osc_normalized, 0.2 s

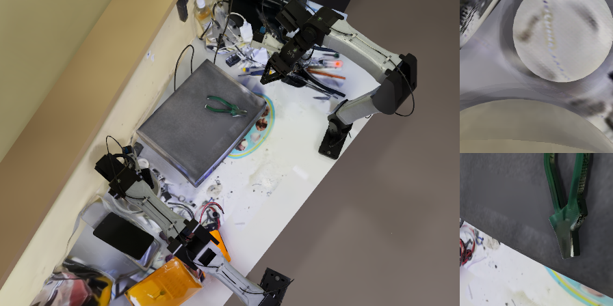R 277 -276 239, 41 60 -68, 5 -76 -65, 42. L 519 137 50, 16 -22 -96, -75 -66 3, 9. Camera 142 246 1198, 13 -27 -96, -90 -43 -1

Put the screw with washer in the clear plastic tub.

[0.000, 0.000, 0.000, 0.000, 0.000, 0.000, 0.08, 0.008, -0.002, -0.033, 0.001, -0.018, -0.009, 0.94]
